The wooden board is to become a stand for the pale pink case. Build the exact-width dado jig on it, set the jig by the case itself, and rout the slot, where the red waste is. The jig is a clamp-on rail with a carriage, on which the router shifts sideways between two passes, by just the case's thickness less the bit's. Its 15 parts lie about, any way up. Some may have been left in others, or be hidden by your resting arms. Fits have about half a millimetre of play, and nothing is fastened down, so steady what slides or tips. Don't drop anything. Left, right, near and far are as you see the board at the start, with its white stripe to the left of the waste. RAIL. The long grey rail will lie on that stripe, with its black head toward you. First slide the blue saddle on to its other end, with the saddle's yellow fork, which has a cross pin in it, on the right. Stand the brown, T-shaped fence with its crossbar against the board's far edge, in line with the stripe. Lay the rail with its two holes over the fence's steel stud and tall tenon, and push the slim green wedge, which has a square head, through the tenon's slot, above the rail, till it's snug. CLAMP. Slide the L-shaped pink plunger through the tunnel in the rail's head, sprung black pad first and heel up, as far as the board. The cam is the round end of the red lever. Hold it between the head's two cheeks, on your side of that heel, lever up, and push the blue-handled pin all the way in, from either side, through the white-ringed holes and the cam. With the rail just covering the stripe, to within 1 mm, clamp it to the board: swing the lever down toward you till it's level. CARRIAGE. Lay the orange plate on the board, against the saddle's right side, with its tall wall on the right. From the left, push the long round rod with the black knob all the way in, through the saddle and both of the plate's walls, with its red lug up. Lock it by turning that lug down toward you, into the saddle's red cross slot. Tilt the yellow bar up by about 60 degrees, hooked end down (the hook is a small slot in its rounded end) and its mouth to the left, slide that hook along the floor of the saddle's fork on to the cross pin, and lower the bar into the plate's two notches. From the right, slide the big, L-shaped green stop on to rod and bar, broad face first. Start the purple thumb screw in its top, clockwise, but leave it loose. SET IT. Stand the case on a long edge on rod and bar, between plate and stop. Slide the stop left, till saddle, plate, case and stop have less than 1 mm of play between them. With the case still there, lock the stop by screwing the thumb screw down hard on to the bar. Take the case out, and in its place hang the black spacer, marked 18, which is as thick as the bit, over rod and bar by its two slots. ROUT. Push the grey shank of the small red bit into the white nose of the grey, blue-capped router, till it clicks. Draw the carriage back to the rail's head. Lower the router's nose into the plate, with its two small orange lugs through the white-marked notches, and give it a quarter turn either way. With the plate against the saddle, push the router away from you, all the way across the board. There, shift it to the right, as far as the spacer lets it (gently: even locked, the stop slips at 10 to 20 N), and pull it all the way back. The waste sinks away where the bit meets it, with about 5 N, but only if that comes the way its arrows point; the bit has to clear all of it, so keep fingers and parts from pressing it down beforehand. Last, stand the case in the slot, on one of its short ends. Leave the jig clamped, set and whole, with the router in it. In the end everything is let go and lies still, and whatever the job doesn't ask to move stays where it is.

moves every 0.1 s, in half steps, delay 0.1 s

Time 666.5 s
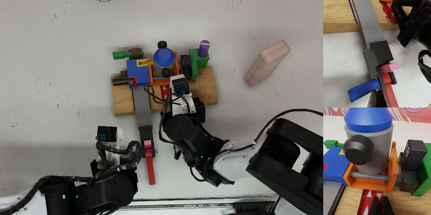C571 R514699331479538590597497524006 L492700289547563561586453482000

R494494499 L511482512508478473500
R496496501 L511482512509476471500
R496496501 L513484509508474465500
R498496500 L516484506506470459500
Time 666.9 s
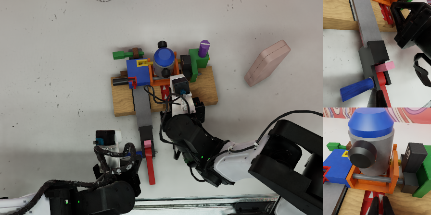C571 R513699331478538590597498524006 L494701288549559564583445487000

L513480511507474463500
L508476515507478471500
L501474520507482480500
L498476517509486485500
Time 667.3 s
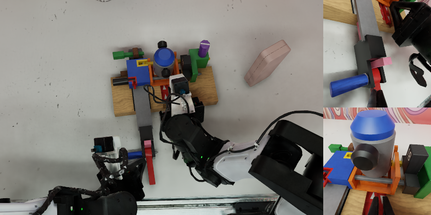C571 R513698331478537590597499524006 L496701287552553567576436492000

L496482517508488490500
L496484516508488492500
L495488514507490494500
L494494508503494497500
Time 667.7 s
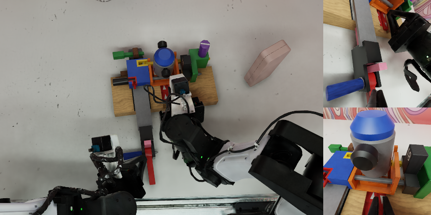C571 R513698331478537590597499524006 L496699288551550570574433494000

L495498505
hold
hold
hold
